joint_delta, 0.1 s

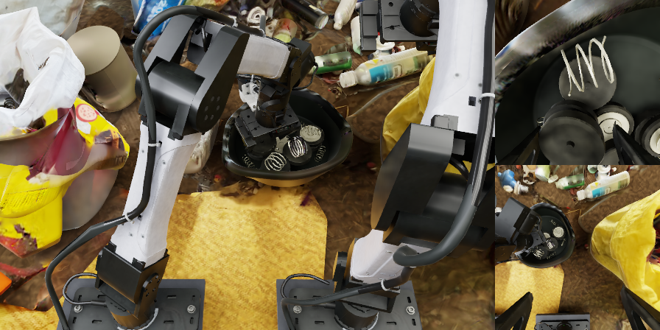R joints -13 77 98 -84 -5 -12, 272 -217 362, 47 -1 -88, 1 -100 1, 92. L joints -33 126 88 -47 -8 -59, 370 -39 48, 16 7 -98, 45 -89 1, 74. Camera -250 -2 754, 62 0 -79, 0 -100 1

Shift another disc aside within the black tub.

L501504488500502501501
